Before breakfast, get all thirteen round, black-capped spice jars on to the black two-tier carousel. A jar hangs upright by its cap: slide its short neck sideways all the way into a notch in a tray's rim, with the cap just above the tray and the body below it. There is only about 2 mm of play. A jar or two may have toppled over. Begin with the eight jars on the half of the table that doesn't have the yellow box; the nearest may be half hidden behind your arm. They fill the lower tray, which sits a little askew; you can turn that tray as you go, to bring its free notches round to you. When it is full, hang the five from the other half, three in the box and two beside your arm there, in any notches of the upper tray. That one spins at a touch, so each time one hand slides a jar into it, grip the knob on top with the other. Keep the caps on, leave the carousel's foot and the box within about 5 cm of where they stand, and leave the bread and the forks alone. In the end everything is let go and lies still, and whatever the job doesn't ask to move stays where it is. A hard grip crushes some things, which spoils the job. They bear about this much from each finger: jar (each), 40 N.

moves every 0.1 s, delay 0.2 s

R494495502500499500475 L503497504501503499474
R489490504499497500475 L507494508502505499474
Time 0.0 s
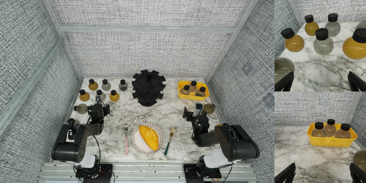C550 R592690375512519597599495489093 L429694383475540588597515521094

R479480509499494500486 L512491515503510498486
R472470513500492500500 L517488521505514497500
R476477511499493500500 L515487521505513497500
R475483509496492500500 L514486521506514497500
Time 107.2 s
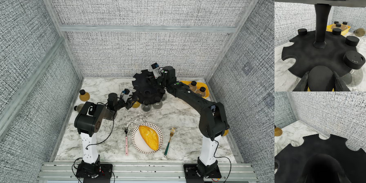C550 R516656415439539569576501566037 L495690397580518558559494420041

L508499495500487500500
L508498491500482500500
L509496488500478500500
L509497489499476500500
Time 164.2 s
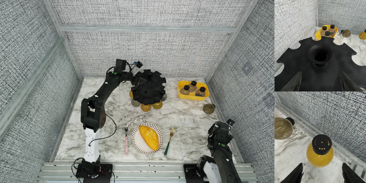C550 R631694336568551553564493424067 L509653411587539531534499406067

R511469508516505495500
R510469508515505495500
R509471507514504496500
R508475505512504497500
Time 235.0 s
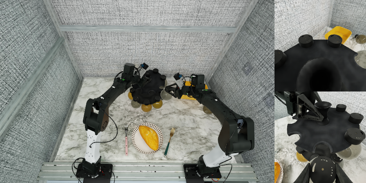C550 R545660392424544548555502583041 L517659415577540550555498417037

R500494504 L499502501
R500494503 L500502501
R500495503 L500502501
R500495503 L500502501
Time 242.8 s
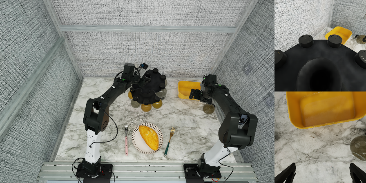C550 R604685389505592540594510467093 L517659416577539550555498417037

R545520480485519488500
R541518480487516489500
R539517481487515489500
R536516480488514490500
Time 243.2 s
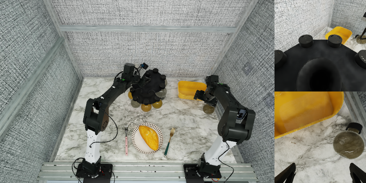C550 R615691388516594530587501451093 L517659416577539550555498417037

R531515481489512490500
R527513482489509491500
R524513483490508491500
R523512484490507492500
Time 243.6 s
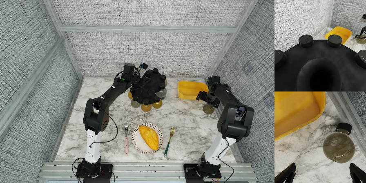C550 R621694387521595524582496443093 L517659416577539550555498417037

R521512483491507492500
R521511484491507492500
R521511485491507492500
R520509485492506492500
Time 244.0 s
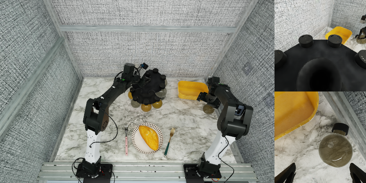C550 R623697386523595521580494441093 L517659416577539550555498417037

R519507485492505492500
R517504485493505492500
R516504485493504493500
R515504485493504493500
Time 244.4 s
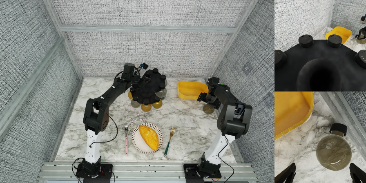C550 R625698386524595519579492439093 L517659416577539550556498417037

R515504485493504493500
R513504486493503494500
R509504488494503495500
R505503491495502497500
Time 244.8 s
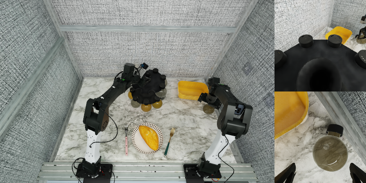C550 R627699385528595516577487438093 L517659416577539550556498417037

R503501494497501498500
R501500497
hold
hold
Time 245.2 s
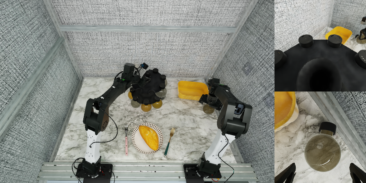C550 R629699383531594512576483437093 L517659416577539550556498417037

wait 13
R502507502
R504514503
R506520503
R506523502
R505523499
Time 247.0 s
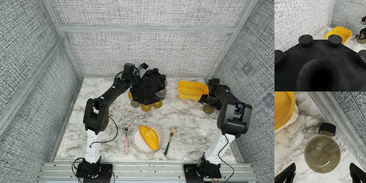C550 R630701384531594513576484436093 L517659416577539550556498417037

R503517498
R502515498
R502514498
R502517497
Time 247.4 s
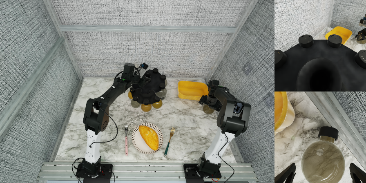C550 R631705385531594514575484436093 L517659416577539550556498417037

R502518495498498501500
R502518495498498501500
R501515496
R501512496
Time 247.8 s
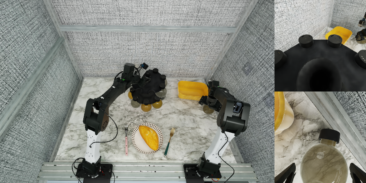C550 R632707385531594514575485436093 L517659416577539550556498417037

R499510496
R499509495497498500500
R499509494497499500500
R499509494497499500500
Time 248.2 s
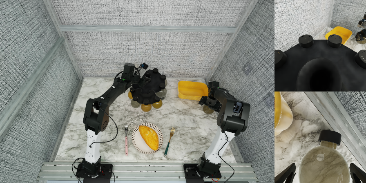C550 R632708385531594514575485436093 L517659416577539550556498417037

R499508494
R500505496
R500502499
hold
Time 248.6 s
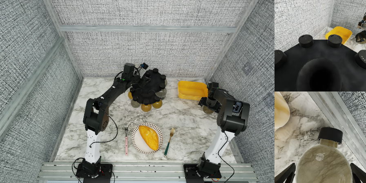C550 R632710384530595512576484437093 L517659416577539550556498417037

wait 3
R501500500500500500495
R501499500500500500495
R501499500500500500490
R501499500500500500490
